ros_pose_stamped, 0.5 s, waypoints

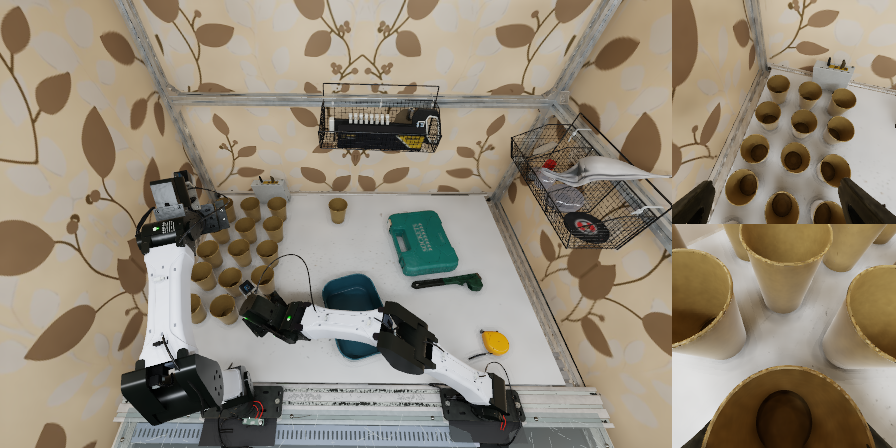R 230 292 52, 51 51 -69, 73 -68 4, 67. L 364 410 314, 73 21 -65, 28 -96 0, 93. Camera -118 63 883, 63 1 -78, 1 -100 0
right_pose: {position: {x: 0.2301, y: 0.2924, z: 0.0524}, orientation: {x: -0.839, y: -0.375, z: -0.367, w: 0.143}}
right_gripper: {position: 0.0673}
left_pose: {position: {x: 0.3637, y: 0.4104, z: 0.3140}, orientation: {x: -0.898, y: -0.130, z: -0.416, w: 0.059}}
left_gripper: {position: 0.0934}

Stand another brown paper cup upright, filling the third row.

right_pose: {position: {x: 0.2330, y: 0.2979, z: 0.0517}, orientation: {x: -0.829, y: -0.366, z: -0.392, w: 0.159}}
right_gripper: {position: 0.0829}
left_pose: {position: {x: 0.3824, y: 0.3835, z: 0.2959}, orientation: {x: -0.905, y: -0.118, z: -0.406, w: 0.042}}
left_gripper: {position: 0.0936}
